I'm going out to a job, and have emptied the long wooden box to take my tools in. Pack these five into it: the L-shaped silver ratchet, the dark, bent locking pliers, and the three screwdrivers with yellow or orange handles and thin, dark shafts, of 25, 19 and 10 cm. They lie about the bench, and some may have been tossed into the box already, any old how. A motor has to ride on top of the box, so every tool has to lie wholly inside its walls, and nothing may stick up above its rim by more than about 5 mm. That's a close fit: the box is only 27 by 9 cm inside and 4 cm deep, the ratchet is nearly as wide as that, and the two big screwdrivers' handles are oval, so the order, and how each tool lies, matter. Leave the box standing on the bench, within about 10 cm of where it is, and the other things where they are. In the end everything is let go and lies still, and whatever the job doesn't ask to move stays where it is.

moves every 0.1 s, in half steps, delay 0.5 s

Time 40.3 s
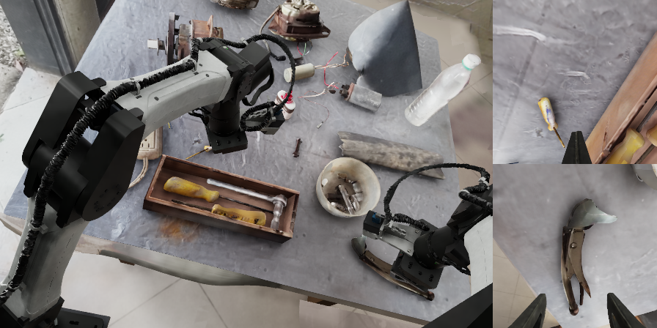C560 R604664289502600506553494584058 L520666344516599503524499403007

L482520520502484508500
L487520517503490505500
L491520516505492505500
L489524515503494505500
L488530511501494506500
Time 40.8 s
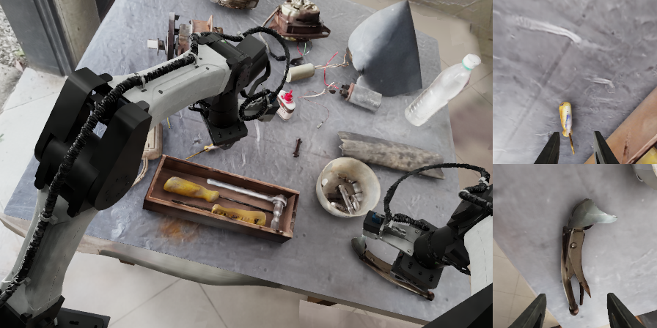C560 R604664289502600506553494584058 L519669350514599505537499407033

L487534509501494506500
L485534507501496506500
L486530509501496506500
L487522509501496506500
L488516511503496505500
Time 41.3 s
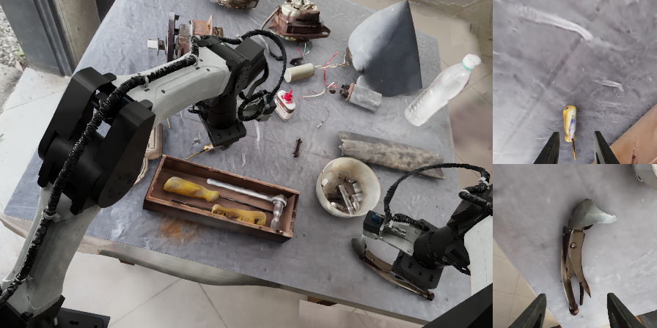C560 R604664289502600506553494584058 L518672351513599505540499408033

L487514509501496506500
L485512507501496506500
L485512507501496506500
L485512507501496506500
L487510505501496506500
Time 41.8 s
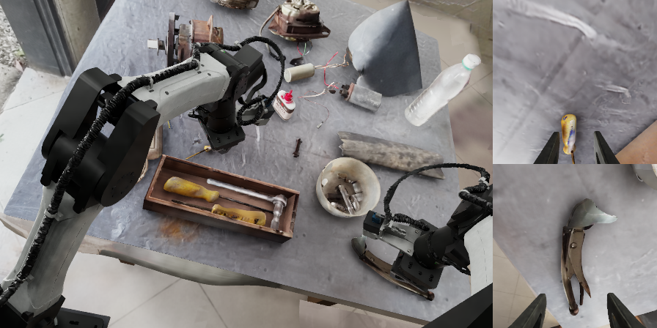C560 R604664289502600506553494584058 L518675351513599505540499409033

L491508504
L494504501
hold
hold
hold
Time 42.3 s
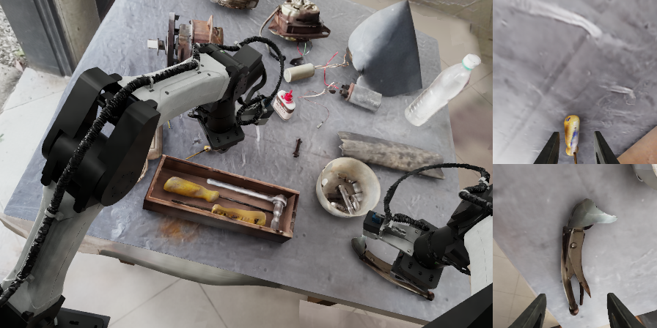C560 R604664289502600506553494584058 L518676352512599506541500409033

hold
L502502500
L502504500
L502504500500500498495
L502504500500500498495
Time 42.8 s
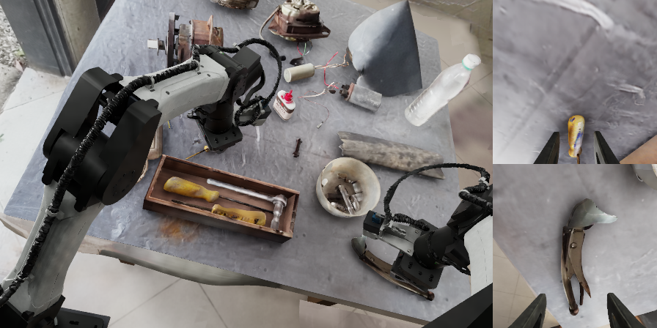C560 R604664289502600506553494584058 L517677352510599506542501409033

L502504500500500498491
L502504498498500498491
L503504495498502498491
L505504493498502498491
L505502493498502498491
L505502493498502498493
L504502491496502499493
L505502493498502498495
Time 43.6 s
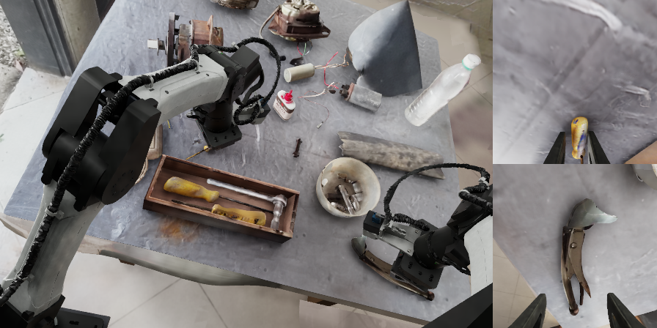C560 R604664289502600506553494584058 L516677353510599507543502410020

L505502493498502498506
L505502495
L503502495
L503502495
L503502495
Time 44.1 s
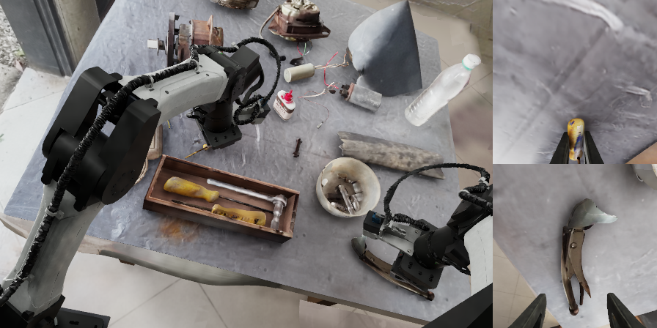C560 R604664289502600506553494584058 L516677353510599507543502410014

L503502495
L501502496
L501502496
L501502496
L501478494
L499454494
L491426486496512501500
L481400479496522503500
L486386472501534504500
L488382460503540505500
L508386447503544505500
L526392439505548505500
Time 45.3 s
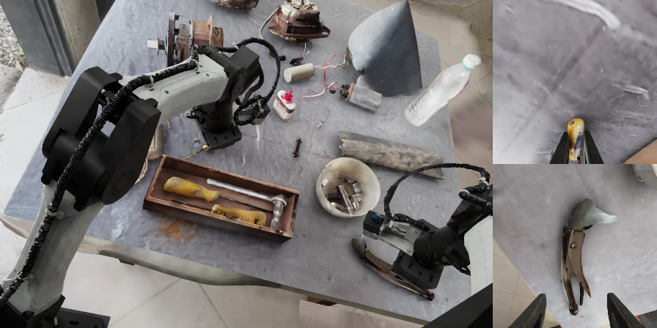C560 R604664289502600506553494584058 L516677352510599505542501409014

L547412431507552507500
L550432426506552509500
L534440446507540507500
L524450458509536506500
L517460466512532508500
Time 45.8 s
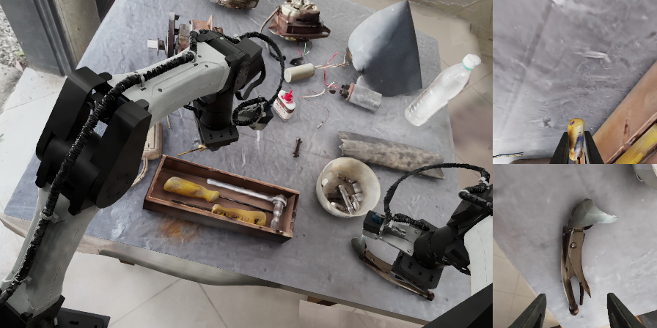C560 R604664289502600506553494584058 L515668345506600498526496403014

L514466469512530508500
L509468476512526508500
L501474477510524508500
L492480483510520508500
L489482488510516508500
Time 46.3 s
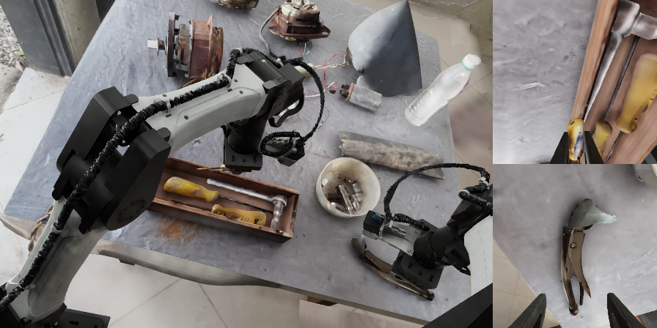C560 R604664289502600506553494584058 L526665331502600494496494400014

L494478491511516506500
L499474496513514501500
L502474498515514501500
L502472502514514499500
L505468503516514499500
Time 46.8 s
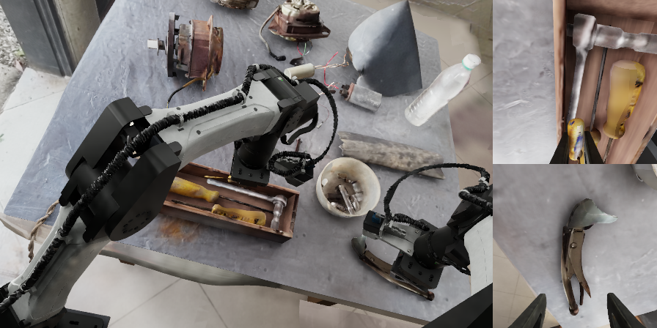C560 R604664289502600506553494584058 L528666325498600493485493401014

L504464507516512499500
L502460512516508497500
L501458514516506497500
L499458515514506497500
L499458515514506497500
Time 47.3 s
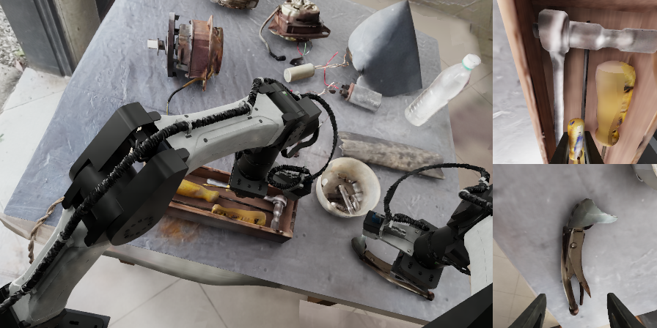C560 R604664289502600506553494584058 L528670321495600492478491403014

L499456515514506497500
L499458513514504497500
L500466508510502498500
L501480504
L500494500
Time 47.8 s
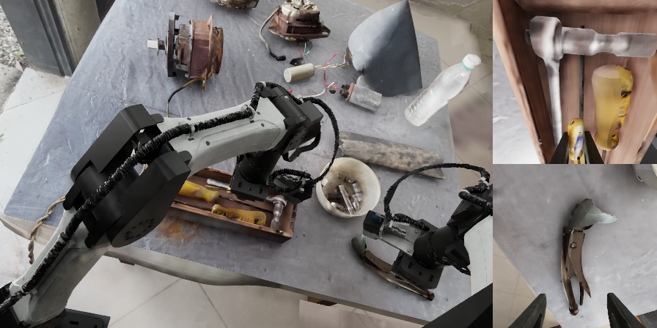C560 R604664289502600506553494584058 L528670320495600493476492403014

hold
hold
hold
L500504498
L500506498
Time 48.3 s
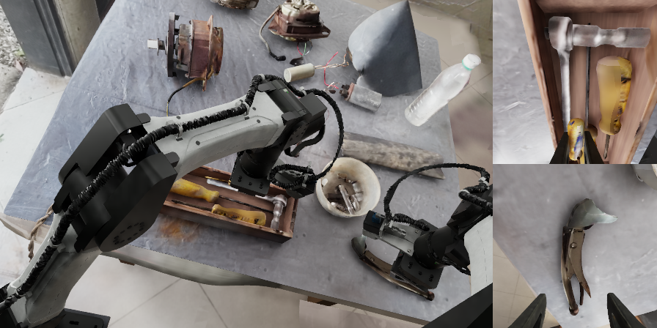C560 R604664289502600506553494584058 L528665322496600500474499403014

L500506500
L500508498
L500508500
R502522502495500503500 L498522498
R504542501491500506500 L494534499498500498500
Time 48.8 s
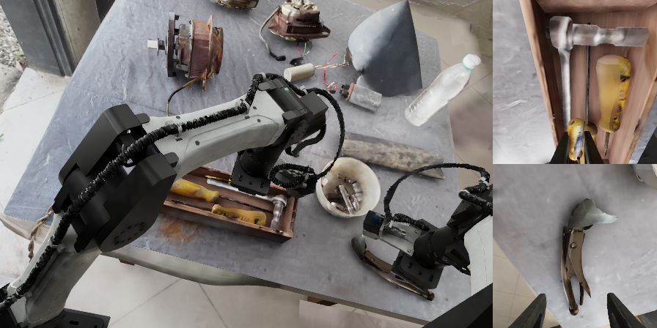C560 R604664289502600506553494584058 L528664322496600500474499403014

R507552503489500506500 L491542498
R509538506495500503500 L494538499
R508532509 L503528504501500494500
R508528509 L507524505503500493500
R505532505 L507524503501502494500
R502534502 L507522503501500494500
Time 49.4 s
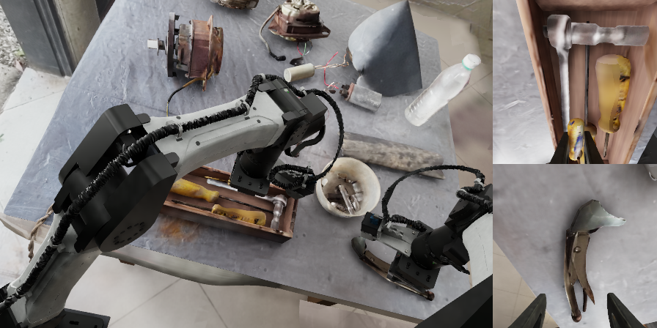C560 R604667289498600502554499584058 L527666322495600499474498403014

R502532502 L505520505
R502528502 L502522502
R502528502 L502522502
R500528502 L502524500
R500522502 L502520502
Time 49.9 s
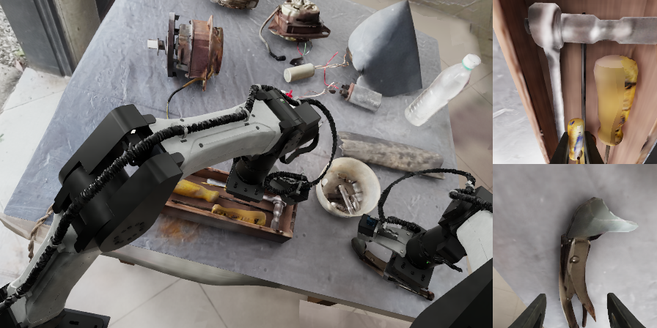C560 R604673289497600500554501584058 L527670321495600499474498404014

R500516502 L502518502
R500512500 L502516502499500496514
R500512498 L502516500499500496507
R498512498 L502516500
R500508498 L500514500
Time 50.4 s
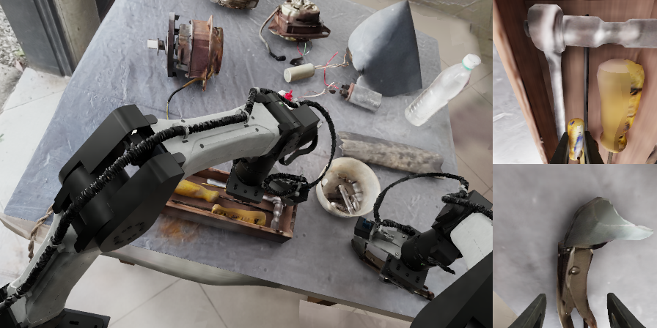C560 R605677289497600500554501584058 L527672322495600499474498404014

R500504500 L502510500
L504504501
L504502499
hold
hold
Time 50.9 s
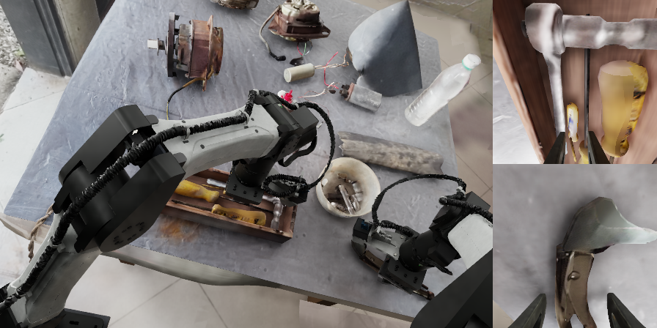C560 R605678289498600501554501584058 L527673322496600499474498404022

hold
hold
hold
R500504500
R500506500
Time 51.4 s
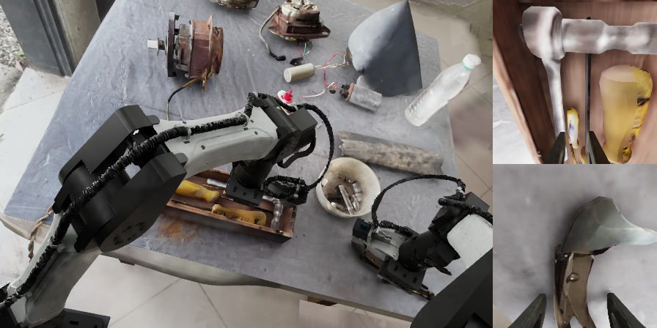C560 R605678289498600501554500584058 L528674321497600499473498404022

R500506500498500500460
R500504500500500500460
R500504502500500500461
R500502502500500500461
R500502502500500500461
R500502502 L500474500
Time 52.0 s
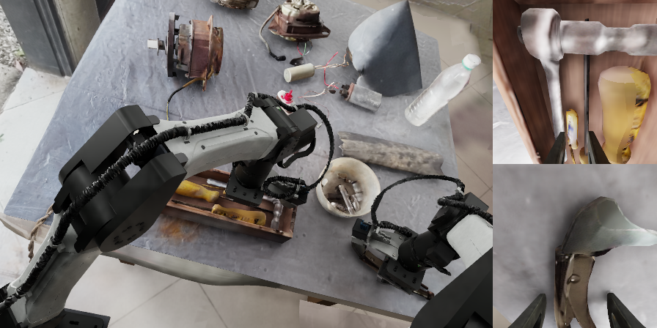C560 R605678289498600500554501584049 L528674321497600499473498404022

L500450498
R500482502 L494426499500494500500
R500460502 L490406502501488496500
R496438503 L470400504501478494511
R494416501 L452400506498468492511
R485406505 L433412510498460490514
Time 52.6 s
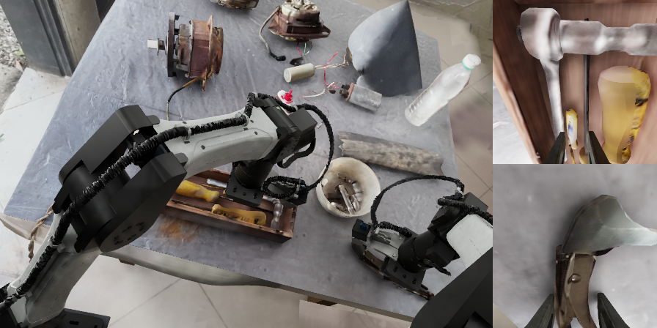C560 R605679289498600500554501584040 L527674321497600499473498404022

R474402503505502497490 L422426510498458490509
R473416499505502497490 L437452501497468495505
R459422500504500499490 L436464497497468495509
R445424503502498500490 L430472498496466493509
R450428506 L436476499496468493505
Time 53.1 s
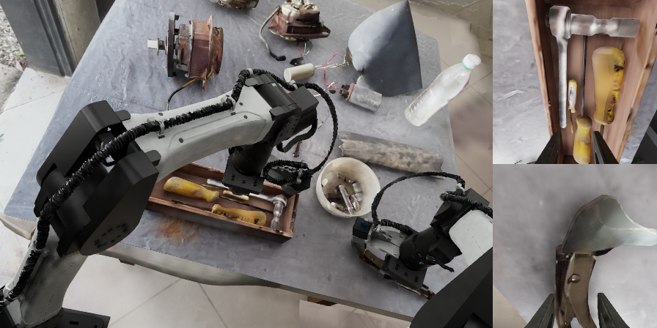C560 R604674289497600498553504585040 L523658323502600500483500401036

R441430512504496499490 L443468510502468489509
R435434513502496500490 L449468510504470489509
R422436516500494502490 L445472509502470489500
R443440510 L462478512504476491500
R445444509502500502490 L462478512504476491500
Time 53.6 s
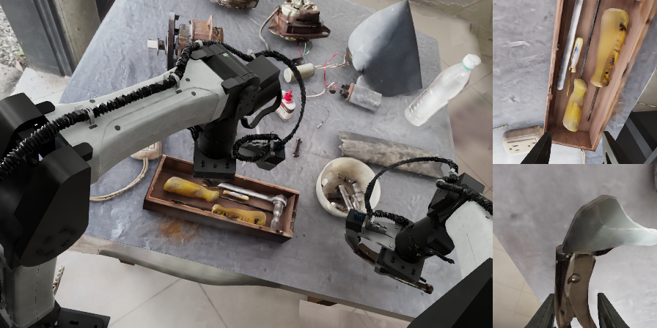C560 R594667291496600496548505587040 L509651323505600498503498400049

R437448513503500504490 L459480508504474491500
R420448520503494504490 L445478511504470489500
R440450516505498503490 L460478512506476491500
R440456516503500505490 L462476512508476490500
R434460518501500506490 L459478510506476489500
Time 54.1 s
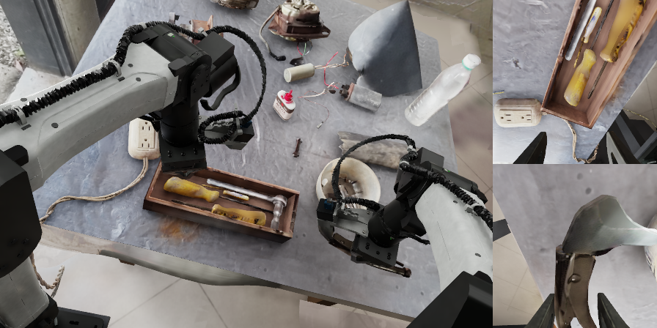C560 R583663294496600493541508591040 L499647324509600500517499401058

R417462523500496508490 L445478511506470489500
R436466515500498508490 L460480514506476491500
R440470514498502509490 L462480512506478491500
R434470518496500509490 L459478510506476491500
R418472527496496509490 L445476509506470491500
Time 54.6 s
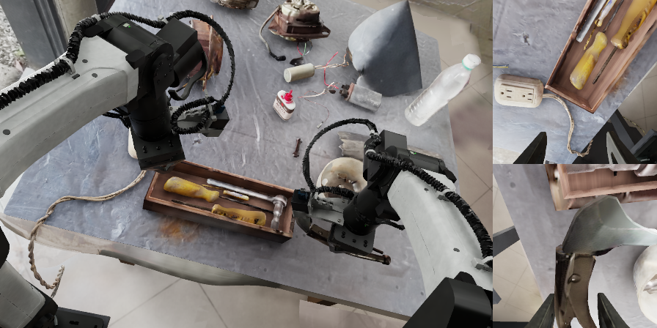C560 R570660298497600492535509593040 L489644324513599503531499405058

R435470520498498509490 L459478510507476493500
R438472517496500509490 L460478506507478493500
R434472518496498509490 L456480505505476493500
R420474527494494509490 L440478506504472491500
R436472515496496509490 L456480505505478493500
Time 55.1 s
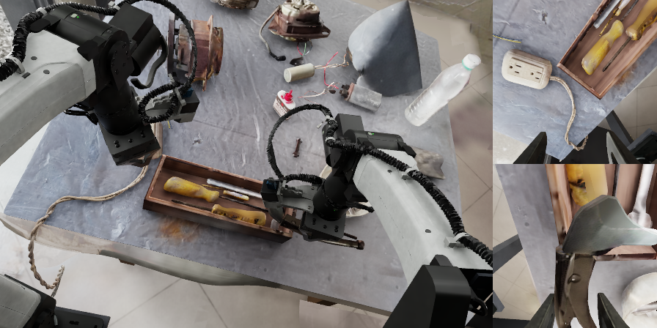C560 R557660303496599490528511595040 L479641326516598507544499410058

R436472515494498509490 L459478498503480493500
R434472516494498509490 L456478497503478493500
R421474524494494509490 L442474498503474493500
R437472513494496509490 L456478497503480495500
R438472509492496510490 L463476497503482495500
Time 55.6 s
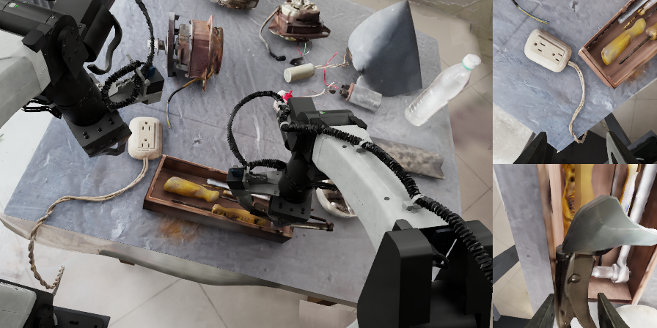C560 R544662309496599487520514597040 L469637328518597514558501418058

R444472507491498508490 L465474499505484493500
R441474512491498508490 L459470500505482493500
R442474508491496508490 L462468502507484494500
R461468498491498508490 L478470502507490496500
R470468494491500508490 L483468506507492496500
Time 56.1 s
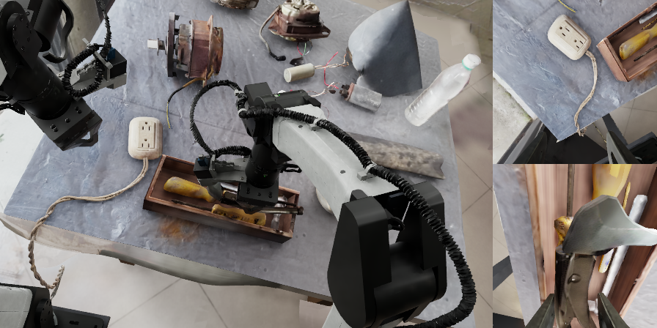C560 R531663315495599485512516598040 L459634329518596519569501427058

R476468491491502508490 L483466508509492496500
R474468493491500508490 L479466508509492496500
R472470493491500508490 L481470508508492498500
R474468493493500507490 L485470507508494498500
R476468491493500507490 L487470507508494498500
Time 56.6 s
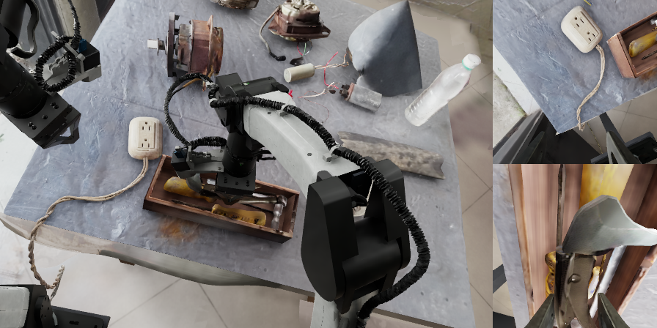C560 R521665319495598483508517598040 L452633328518596521576499435058

R478466490493502506490 L485472505508494498500
R478466492493502506490 L485472505508494498500
R484466491493502507490 L491474506508496498500
R489464488493504507490 L495474507508498498500
R493464487493504506490 L497474507508498498500
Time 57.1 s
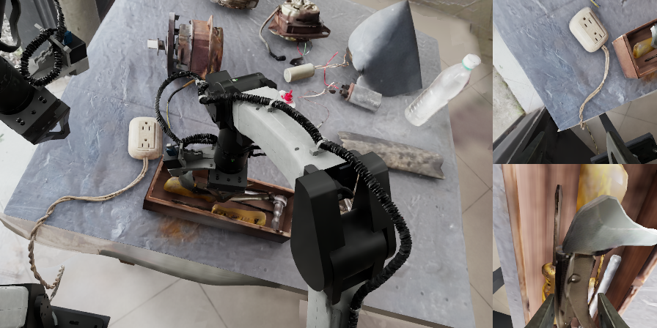C560 R517666321495598482505519598040 L449631329518596523579499439058

R493464487493504506490 L497476507508498498500
R493464487493504506490 L497476507508498498500
R495464487493504507490 L497476507508498498500
R495468487495502505490 L499480504506498499500
R499476486495502503490 L500488502
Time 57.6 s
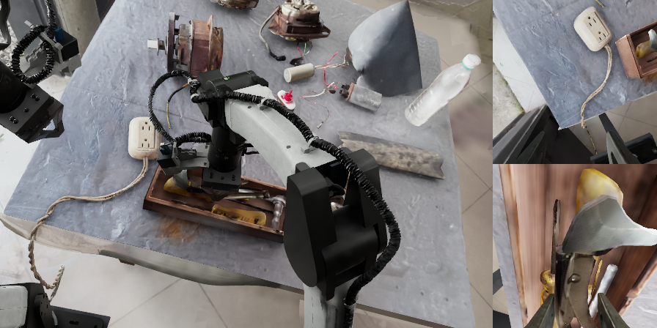C560 R515667321496598481505519598040 L447630329518595524581499441058

R502480491
R501484496
R500488500
R500490502
R501492504
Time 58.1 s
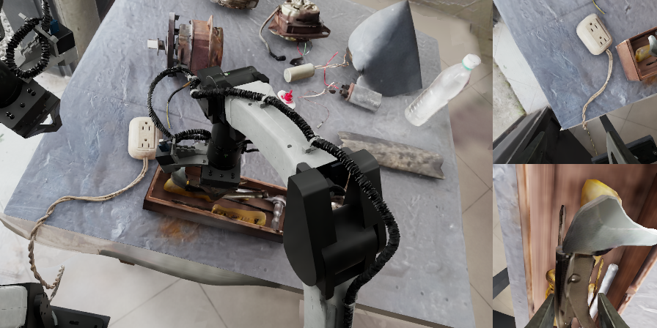C560 R514664320494598479505521598040 L447627330519595527581501441058

R501492504
R499492504
R498492502
R498494502
R500496502
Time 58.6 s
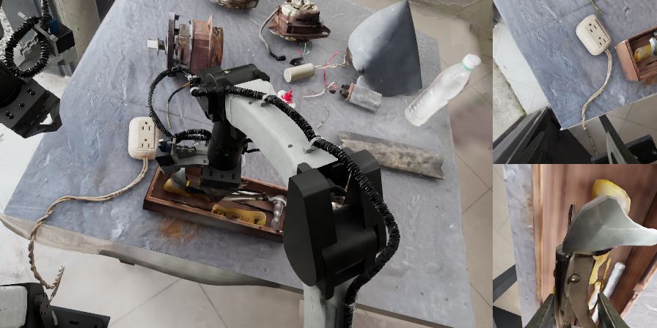C560 R515663319493597476506524597040 L447627330519594527581500441058

hold
hold
hold
hold
hold
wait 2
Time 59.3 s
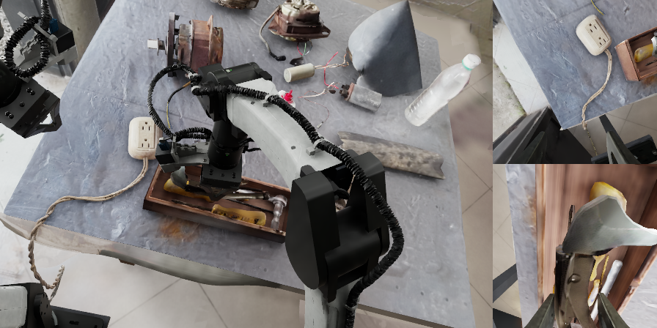C560 R514662319493597478506523597040 L447627330519594527581500441058

R502516502502500498490
R502524502501502496490
R505532503501502494490
R507532503501502494490
R507534503501502494490
R507536503501502494490
R507538503501500494490
R505540503501500494490
R505540503501500494490
R507536503501500494490
R506532501499500494490
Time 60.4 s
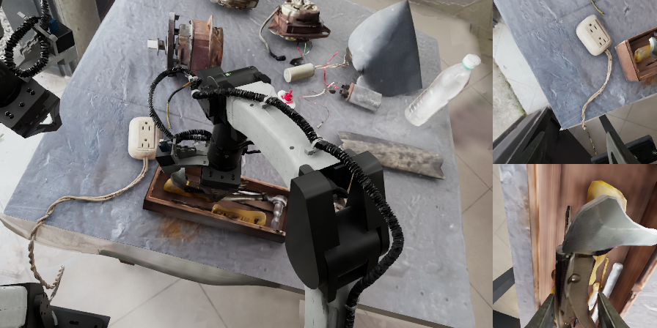C560 R514664319493597478507522597040 L447627330519594527581500442058

R506528501499500494514
R506526501498500492507
R506526501498500492505
R506526501498500492500
R506526501499498494500
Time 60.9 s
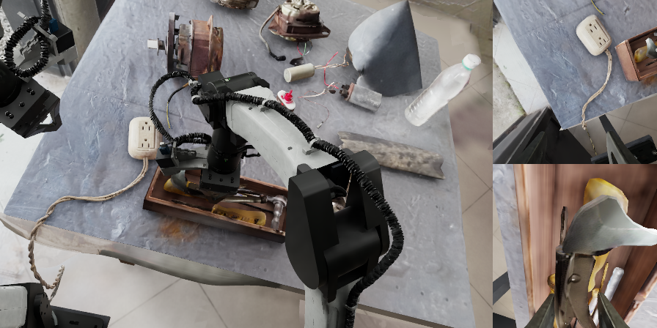C560 R514667320492598479507521597040 L447627330519594527581500442058

R506526499499498494500
R504524497
R502520498
R502516500
R502512500
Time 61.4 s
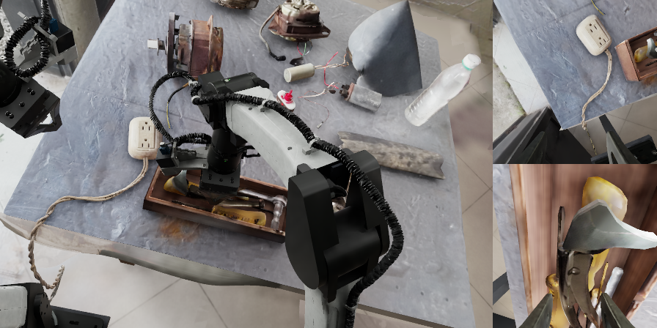C560 R514667320493598480508521598046 L447627330519595527581500442058

R502506498
hold
hold
hold
hold
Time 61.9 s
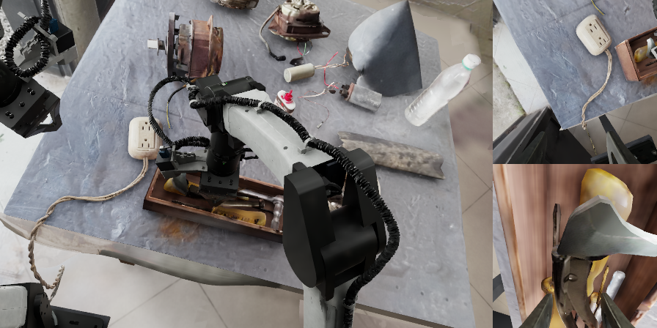C560 R515670320495598480507521598046 L447627330519595527581500442058

R500500500509500504500
R498500500518498507500
R495494505526498509500
R493490507531498510500
R494490509524498507460
R494490509517498505460
R494492509511498504460
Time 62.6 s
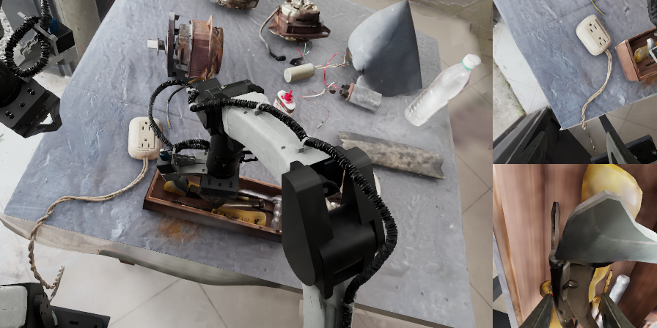C560 R515671319495598480507520598046 L447627330519595527581500442058

R494492509509500502460
R494492509509500502460
R494492509509500502490
R495492507507500503490
R497486505494498493490
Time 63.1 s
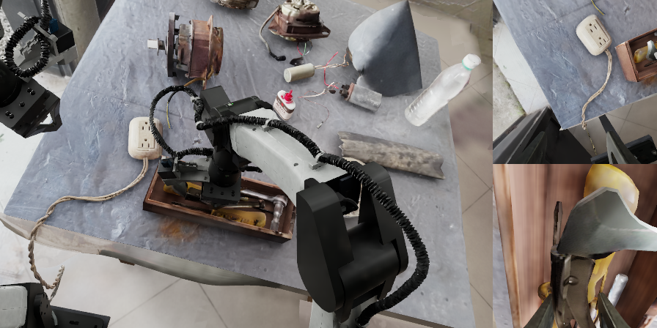C560 R515671319491599491506510599041 L447627330519595527581500442058

R498480502483496485490
R502476500480488484490
R510476488483484485490
R516478478486484491490
R519480474488480492490
R519480476491478494490
R519480476493478495490
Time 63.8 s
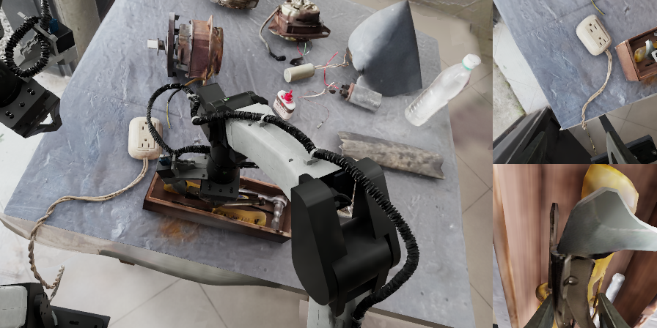C560 R514671321496599487505513599041 L447627330519595527581500442058

R521480473493478497490
R521480473493480497490
R519480474493484497490
R518478476493488497490
R517478474493492495490
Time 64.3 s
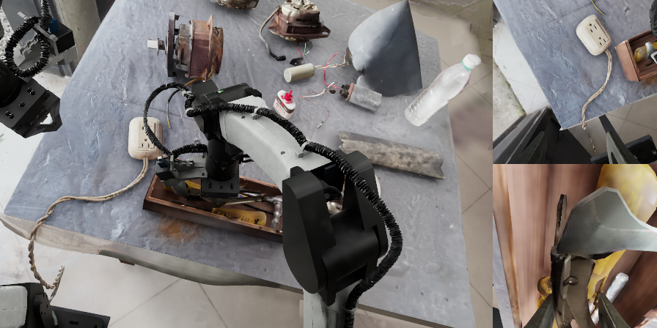C560 R516671319500599484499516599041 L447627330519595527581500442058

R515478474493492495490
R515478474493494497490
R514478477493494497490
R510480480493496497490
R507482484
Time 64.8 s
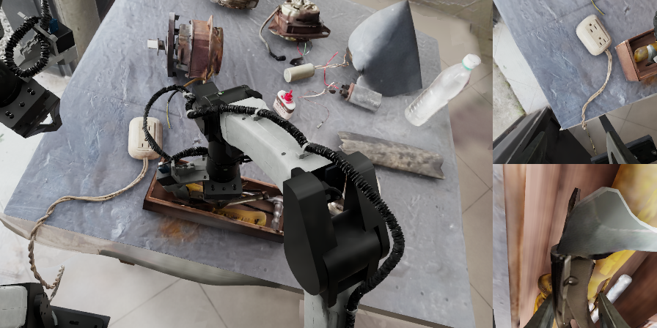C560 R517671319501599484492516598041 L447627330519595527581500442058

R503484493
R500488500
R498488502
R496490503
R496492503
